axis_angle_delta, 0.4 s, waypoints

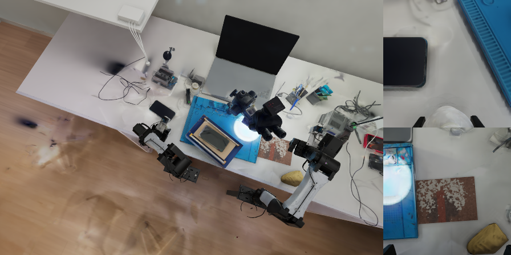R 281 -278 300, 47 0 -88, -1 -100 -1, 95. L 196 400 74, 68 -20 -71, -27 -96 2, 40. Camera -64 145 1220, 27 10 -96, 34 -94 0

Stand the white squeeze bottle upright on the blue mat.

left position: 8.5 -5.2 2.7; rotation: 0.03 -0.02 -1.00 27.1; gripper: 3.6
